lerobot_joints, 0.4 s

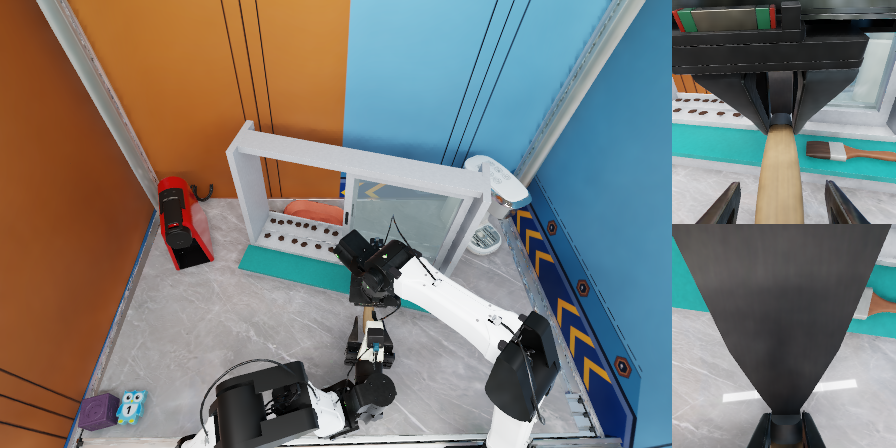R joints 42 108 97 -67 11 48, 322 -61 151, 27 -3 -96, -12 -99 0, 20. L joints -74 119 48 65 -68 -6, 268 -57 126, 99 -10 -5, -10 -99 -2, 54. Camera -54 52 901, 62 -4 -78, -3 -100 3
{"right_j1.pos": 41.6, "right_j2.pos": 108.4, "right_j3.pos": 97.3, "right_j4.pos": -67.4, "right_j5.pos": 11.3, "right_j6.pos": 47.8, "right_grip.pos": 21, "left_j1.pos": -74.5, "left_j2.pos": 119.2, "left_j3.pos": 48.3, "left_j4.pos": 64.8, "left_j5.pos": -68.3, "left_j6.pos": -5.6, "left_grip.pos": 57}

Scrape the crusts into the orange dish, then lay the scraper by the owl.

{"right_j1.pos": 41.6, "right_j2.pos": 108.4, "right_j3.pos": 97.3, "right_j4.pos": -67.4, "right_j5.pos": 11.3, "right_j6.pos": 47.8, "right_grip.pos": 0, "left_j1.pos": -73.2, "left_j2.pos": 119.5, "left_j3.pos": 48.7, "left_j4.pos": 65.1, "left_j5.pos": -67.0, "left_j6.pos": -5.4, "left_grip.pos": 57}
